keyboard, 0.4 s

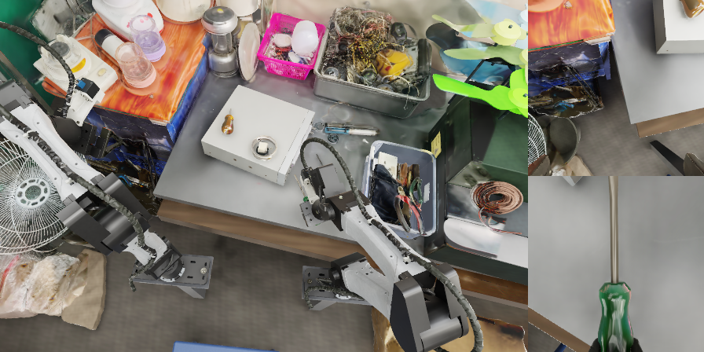R 155 828 332, -12 94 33, 94 -1 35, 19. L -368 603 427, 26 82 51, 90 -2 -42, 92. Camera 884, 2 88 47, 100 -2 0

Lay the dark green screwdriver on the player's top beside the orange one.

R> a22 r76 w31 i1 e3 x7
